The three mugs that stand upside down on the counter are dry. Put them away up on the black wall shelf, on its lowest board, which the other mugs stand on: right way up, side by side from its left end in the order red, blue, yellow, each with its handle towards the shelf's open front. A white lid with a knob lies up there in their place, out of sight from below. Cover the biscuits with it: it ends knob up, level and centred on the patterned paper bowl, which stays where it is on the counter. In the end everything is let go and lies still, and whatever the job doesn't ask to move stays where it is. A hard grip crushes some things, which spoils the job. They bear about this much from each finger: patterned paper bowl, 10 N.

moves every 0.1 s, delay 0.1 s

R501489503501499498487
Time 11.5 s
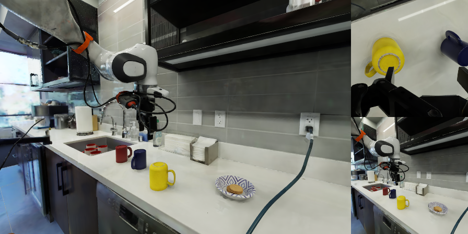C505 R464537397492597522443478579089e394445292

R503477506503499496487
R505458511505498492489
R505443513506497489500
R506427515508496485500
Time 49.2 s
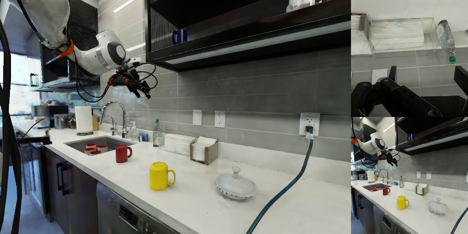C505 R449500452532580551420494560083e402444304

R448564521480502516500
R447564520480503516500
R447563519481503516500
R447562519481503516500
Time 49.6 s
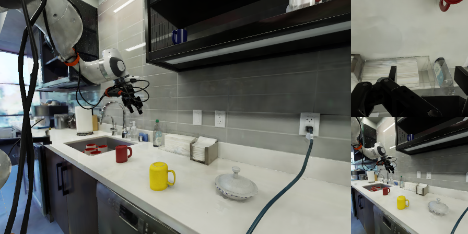C505 R437520456523591534422497563083e404446316

R449557517482503515500
R451553516484502514500
R454545514486502512500
R456539512487502512500
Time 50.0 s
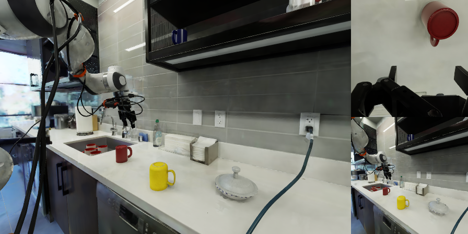C505 R424543460512598514424500565083e406452333

R460530510489502510500
R464524509491502510500
R468516508493502508500
R471510506494501508500
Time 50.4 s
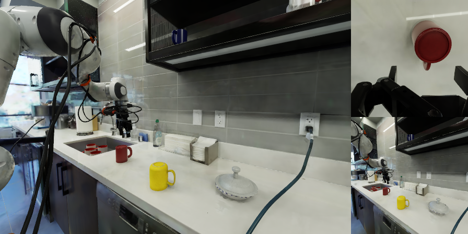C505 R417554462506600504426502567083e407457342

R477501504496501506500
R481494503498501505500
R483489501499501504500
R484487500500500504500
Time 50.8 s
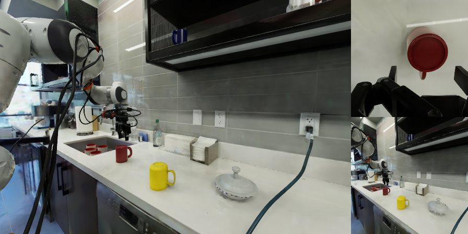C505 R415559463504600500426503567083e407460347

R484487499500500504500
R484488498500500504500
R487489498499500503500
R492492497
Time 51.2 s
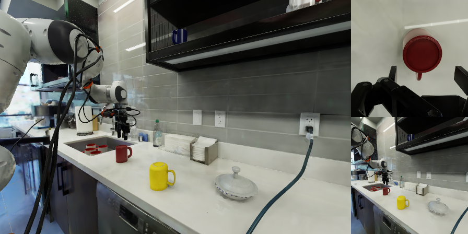C505 R412558464501600500427501568083e407460347

R497494497
R500497497
R502499498
R502501498
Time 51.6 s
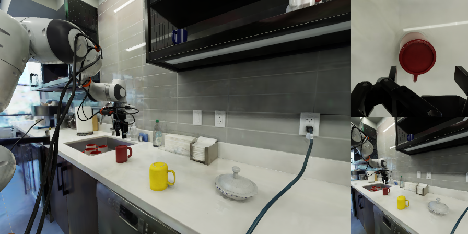C505 R411555463500600499427501568083e406460347

R502502498
R502502498
R502502498
R501502498
R500502498
hold
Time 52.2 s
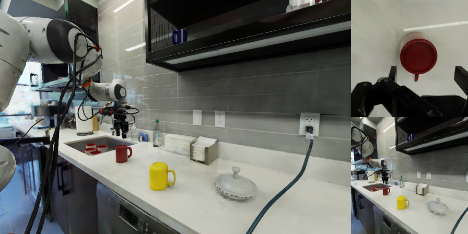C505 R411556463500600499427501568083e406459347

hold
hold
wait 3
R501507501501500500507
R501516501501500500507
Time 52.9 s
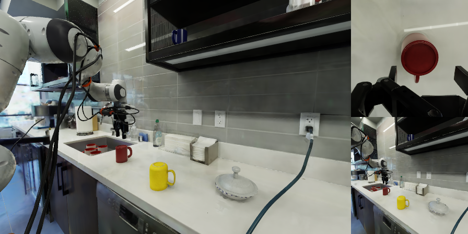C505 R411556463500600498426501568083e406459347

R502528502501500500505
R503536503
R503540504
R502542506
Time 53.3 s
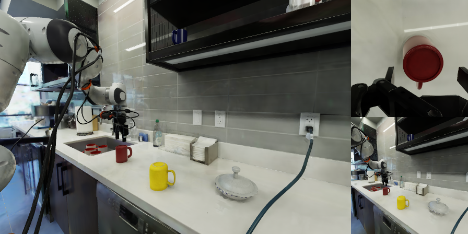C505 R411562461500600498426501568089e407460347

R502538507
R502534508
R502528508
R502523508
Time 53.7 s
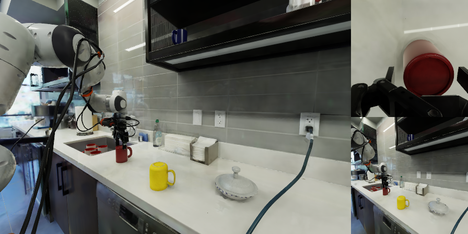C505 R411572461500600498426501568089e407462350

R502516508
R502510508
R502506508
R502505508
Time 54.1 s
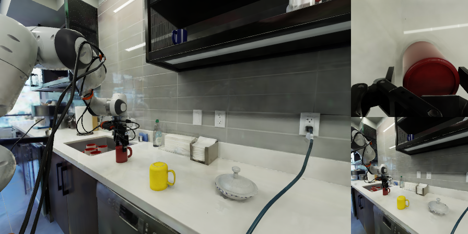C505 R411576461499600498427501568089e407463351

R502505507
R502504505
R502503504
R502500504
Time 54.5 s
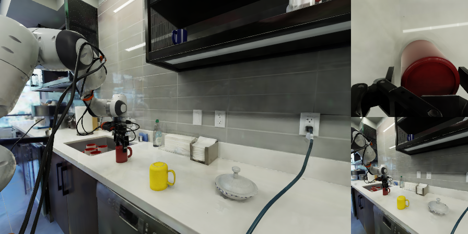C505 R411577462500600499426500567089e407464352

R501499504
R501498503
hold
hold
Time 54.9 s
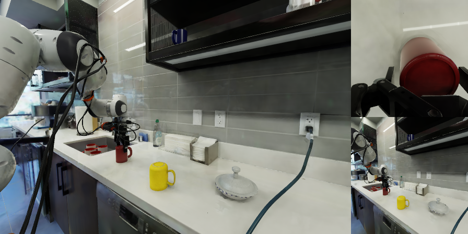C505 R412577463500600500426500567089e408464352

hold
hold
R499500498
R499500498
R499500498
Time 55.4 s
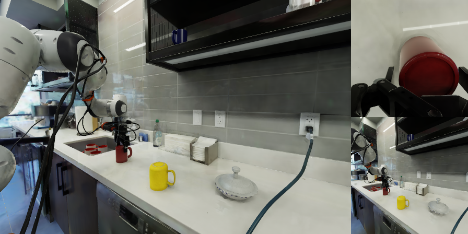C505 R412577463500600500426500567089e408464352

R499500498
R499499498
hold
hold
hold
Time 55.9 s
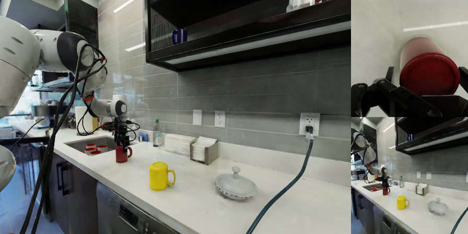C505 R412577463500600499426501568089e408464352

hold
hold
R500499500500500500460
R500500500500500500460
R500500500500500500460
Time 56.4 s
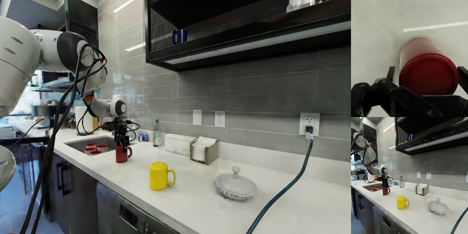C505 R412577463500600499426501568081e408464352

R500500499500500500460
R500500500501500500460
R500500500501500500460
R500500500500500500460
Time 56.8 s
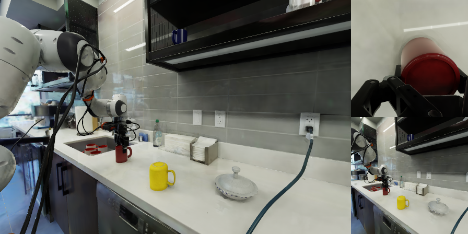C505 R412577463500600499426501568071e408464352

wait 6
R500494500501505500490
R500487500501510500490
R500487500500519500490
R500486500500527500490
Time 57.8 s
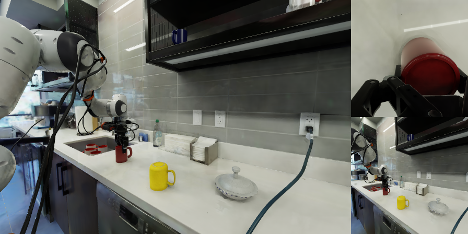C505 R412577463500600499431501572071e407464352

R500487499500535500490
R500489499500541501490
R498490499501542501490
R497490499501541502490
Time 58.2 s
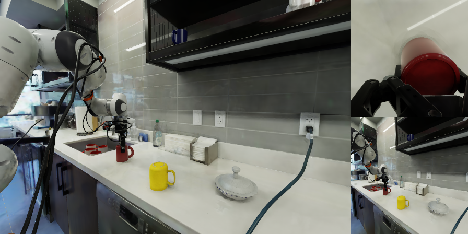C505 R412576463502600499459501591071e406464352

R497490499501537502490
R496490499500533502490
R497491499500527502490
R496492499500522502490
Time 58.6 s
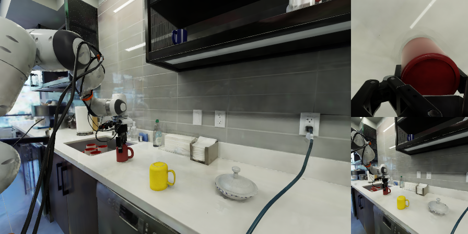C505 R413576463502600499498501600071e405464352

R496493500500518502490
R496495500500515502490
R496497500500512503490
R496500500500509503490
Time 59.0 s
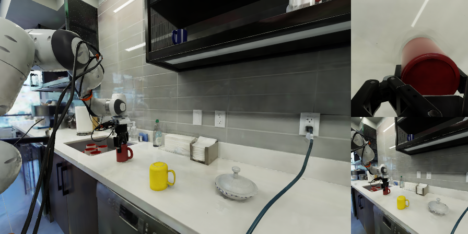C505 R413576463502600499512501599071e404464352

R497502500500506503490
R497504500500504502490
R496503500500502502490
R496501501
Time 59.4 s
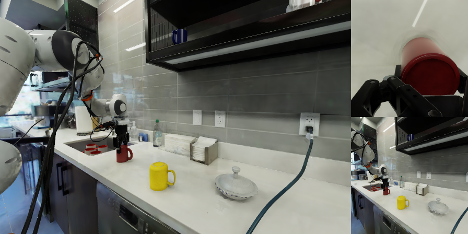C505 R413577462502600499518501598071e404464353

R496500501
R496500501
R496500501
R496500501
R496500501
R497500501
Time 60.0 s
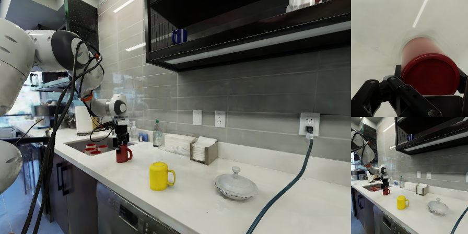C505 R412577462501600499519501598071e404464353

hold
hold
hold
hold
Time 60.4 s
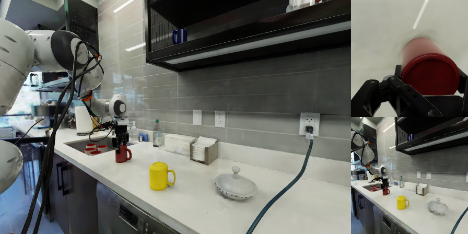C505 R411577463500600499519501598071e403464353

R501500501501499500519
R501500501501500500519
R501488501501500500519
R500477500501500500513
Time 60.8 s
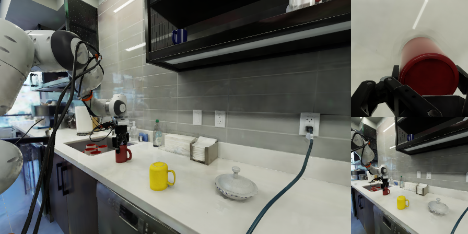C505 R412577463500600499519501598086e403464352

R500458499501500502500
R501444497500500505500
R508440494500501516500
R516443493501502526500
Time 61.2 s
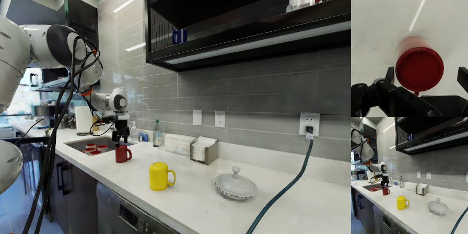C505 R411566465497600502519499598089e404462350

R526465490502503535500
R531487489502503540500
R530506488504503542500
R527516490506502543500
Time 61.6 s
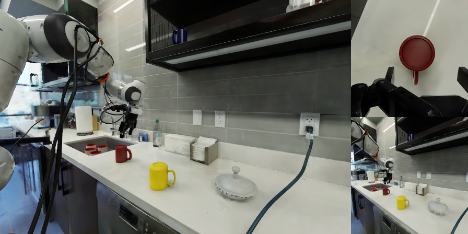C505 R419554462463593507523502597089e412460346

R523520492508503542500
R521521493509503541500
R519518493510504538500
R518515493511504536500
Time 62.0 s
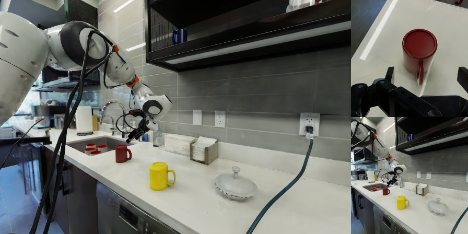C505 R428559458429569517526502596089e425465348

R515512492511505532500
R513509492510505529500
R510507491509505524500
R508505490507504521500
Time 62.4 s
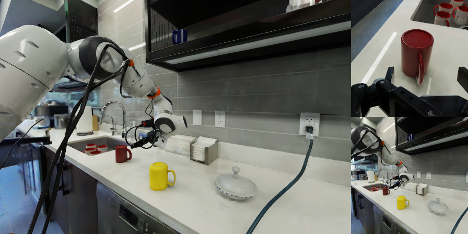C505 R434564456414541530532499595089e437473349

R505503490505503518500
R502502490504503515500
R499500492502502511500
R496499493500500508500
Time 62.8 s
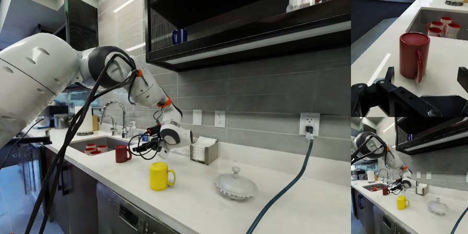C505 R438566454411526537537498593089e443478349

R494497494499499505500
R494496495499499504500
R494496495499499504500
R495497494498499504500
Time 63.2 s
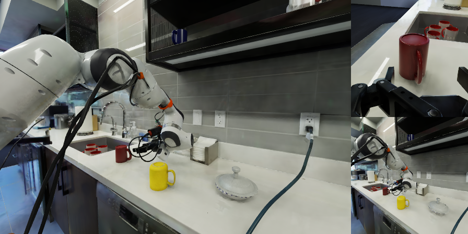C505 R438566454410523538538498592089e444479349

R496498494498499503500
R498499495498499502500
R499500497
R499501498
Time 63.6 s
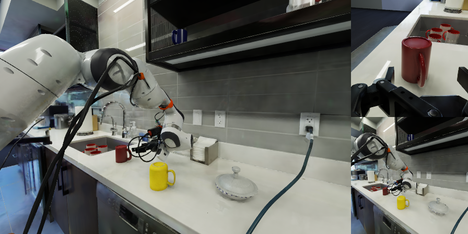C505 R437565453409520537538499593089e445479348

hold
R499502499
R500502499
R500502499
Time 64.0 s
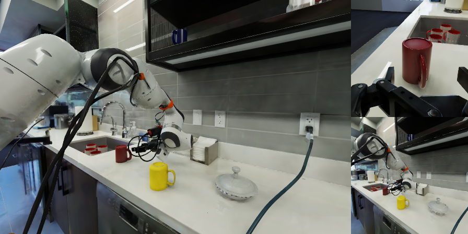C505 R436565453409520537538500593089e445479348

hold
hold
hold
hold
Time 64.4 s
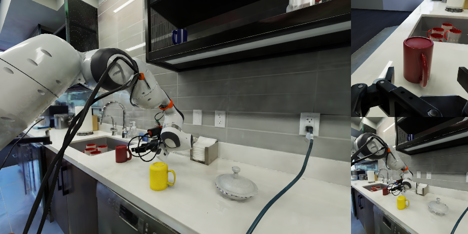C505 R436566452409521536537500593089e445479348

hold
R492505505
R483510509
R469518516
R458526521
R453529524
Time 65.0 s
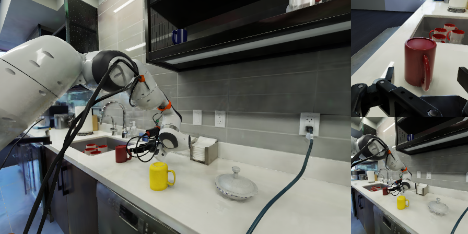C505 R431568454408520534535501594089e444480350

R453529524
R460524522502503500500
R466521519502503500500
R475516515502503500500
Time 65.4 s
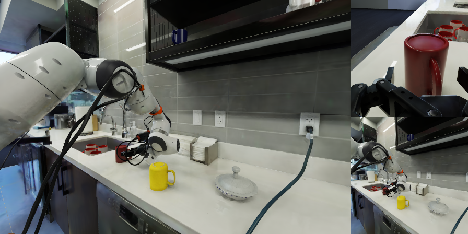C505 R417575459408521532533503594089e441482354

R481513513502504499500
R490509510503504499500
R495505508503504499500
R499503506503504499500
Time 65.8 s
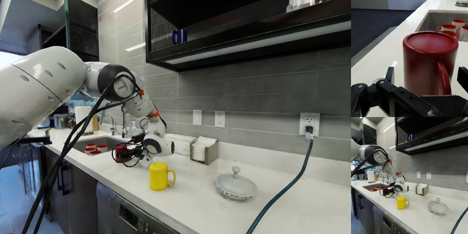C505 R411578462407520532533503594089e440484357

R500503505502504499500
R500503505502504499500
R500503505502504499500
R499503503502503499500
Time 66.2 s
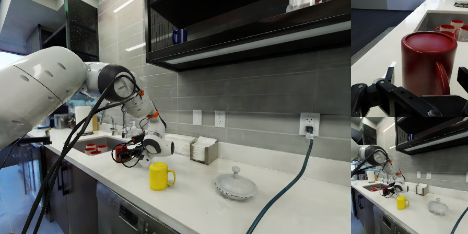C505 R411579463408520534535502594089e440484357

R499502501
hold
hold
hold
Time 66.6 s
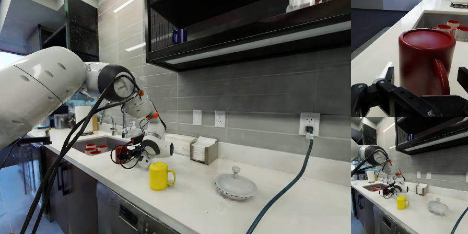C505 R411579463409520536537500593089e440484357

hold
hold
hold
hold
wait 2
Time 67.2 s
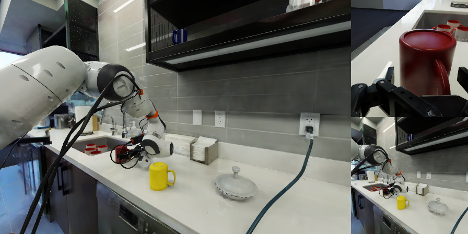C505 R411579463409521536536500593089e439484357

hold
hold
hold
R501500501500500500460
R500500501500500500460
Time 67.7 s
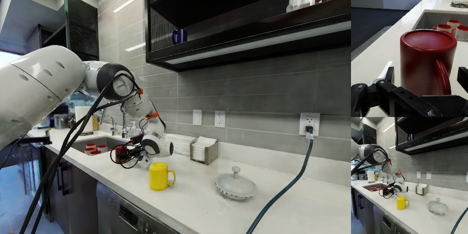C505 R411579463409521536537500593087e439483357

R500500501500500500460
R500500501500500500460
R500500501500500500460
R500500501500500500460
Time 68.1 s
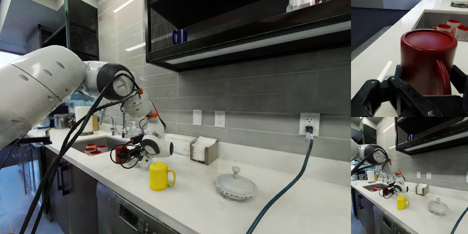C505 R411579463409521536537500593070e439483357

R500500501500500500460
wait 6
R500487501
R500475501
R502454500502498494490
R504436499503497487490
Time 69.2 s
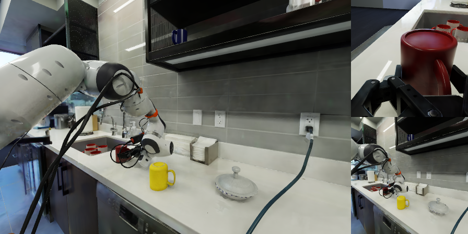C505 R411576464409522536537498593070e437480355

R509418495506495476490
R513409490508494467490
R518406485511494460490
R521407481512495457490
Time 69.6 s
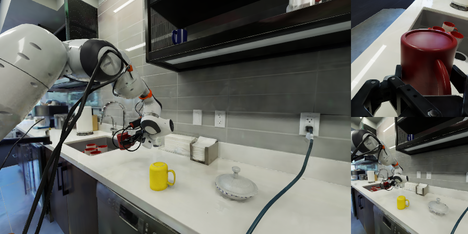C505 R415556467414537535531483593070e431469348

R524412477513496456490
R527417476514497456490
R529420475515498456490
R530421474516498456490
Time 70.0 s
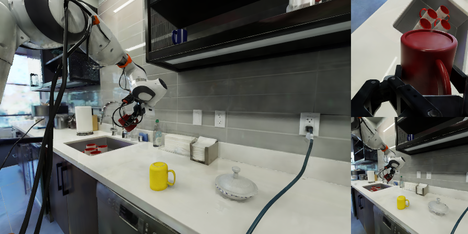C505 R423525464440568542511455588070e415452329

R531421474517498456490
R531421473518498456490
R531420472518498457490
R531421472518497457490
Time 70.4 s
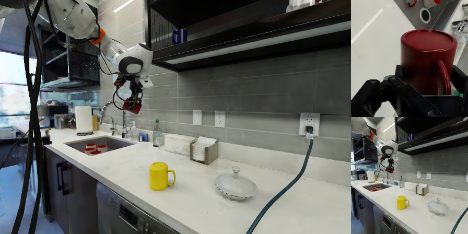C505 R431502460468577555491440579070e405446314

R530420472518497457490
R530420472518497456490
R530420472517498456490
R531420472517498456490
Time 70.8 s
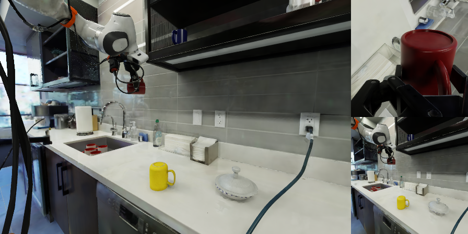C505 R440476454498571570464434566070e396444299

R532420473516499456490
R533420474516499456490
R534419475515500456490
R535419477515500456490
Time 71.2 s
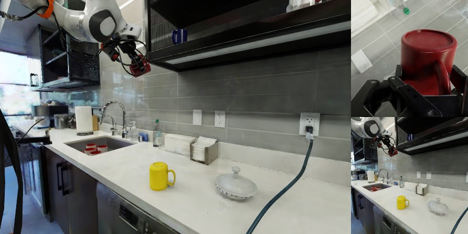C505 R448450446523551583438442553070e389445288

R537418480514501455490
R539417483514502455490
R541418488514503454490
R542420493514503453490
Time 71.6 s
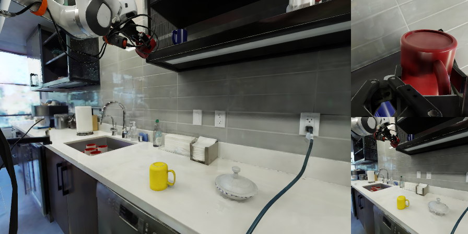C505 R460421438541517590417467544070e388446285

R543437514513503456490
R543452535511502461490
R541476561507501472490
R539493578503500482490
